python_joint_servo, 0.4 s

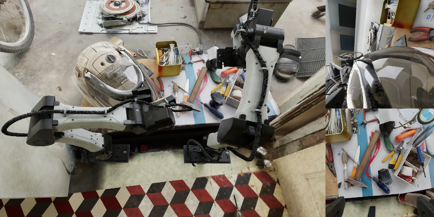R joints -14 77 98 -84 -6 -12, 275 -279 305, 45 -1 -89, 0 -100 1, 94. L joints -79 68 46 -46 -71 11, 197 46 209, 95 6 -31, -29 -22 -93, 94. Camera -196 -11 842, 46 -2 -89, 1 -100 2
right.servo_j([-0.240, 1.352, 1.709, -1.465, -0.099, -0.213])
right.gripper.move(0.094)
left.servo_j([-1.380, 1.181, 0.798, -0.811, -1.232, 0.190])
left.gripper.move(0.094)

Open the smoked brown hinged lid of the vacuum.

left.servo_j([-1.272, 1.081, 1.173, -1.008, -1.061, 0.348])
